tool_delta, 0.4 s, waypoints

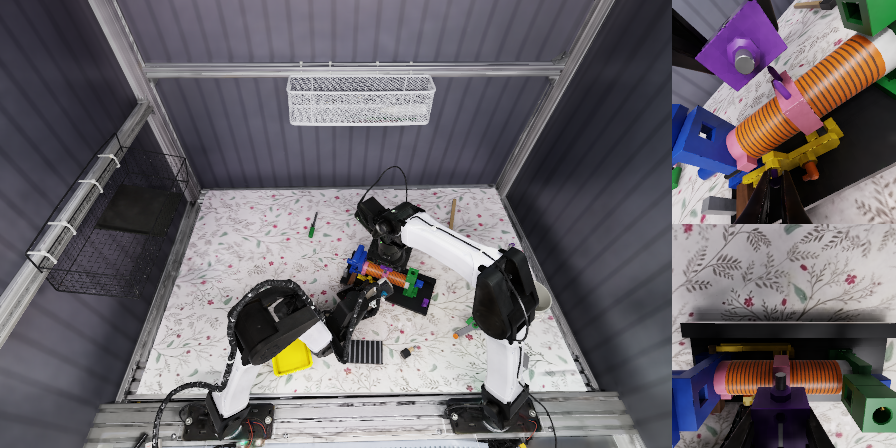R 145 757 482, 11 96 24, 92 -1 -40, 34. L 87 829 451, 40 33 85, 62 59 -52, 10. Camera 872, 0 78 63, 100 0 0

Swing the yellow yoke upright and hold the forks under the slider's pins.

R500500500500500500466 L525505494499499550496
